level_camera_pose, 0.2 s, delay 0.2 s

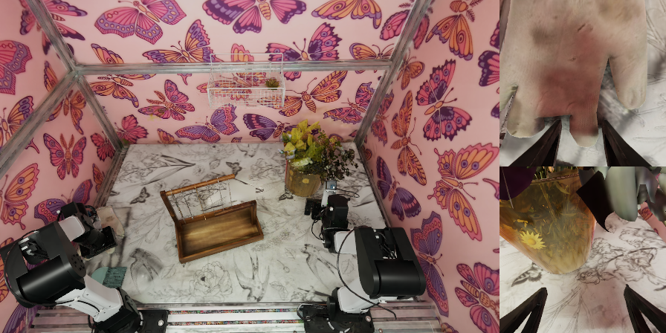R 261 807 500, 6 47 88, 100 1 -7, 95. L -519 871 349, -9 98 17, 88 0 48, 51. Camera 885, -1 77 63, 100 1 0
R565702375506547588600501493095 L370718337491598517588500548051

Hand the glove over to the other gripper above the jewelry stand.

L371720337491598517588500548046
